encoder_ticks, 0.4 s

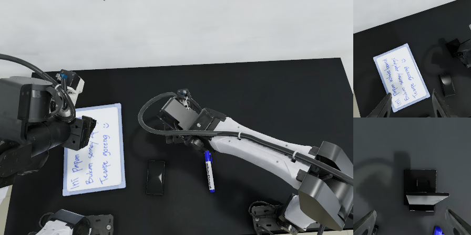R joints 51 104 74 -43 14 41, 280 -22 85, 36 8 -93, 15 -99 -3, 91. L joints -19 67 83 -76 0 0, 245 227 287, 49 -16 -86, -32 -95 0, 55. Camera 55 17 807, 34 -2 -94, -5 -100 0
2630,3236,2895,1560,2205,2516,91,1834,2814,2997,1187,2053,2049,55

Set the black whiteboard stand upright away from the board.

2617,3215,2869,1563,2243,2513,92,1834,2814,2997,1187,2053,2049,55
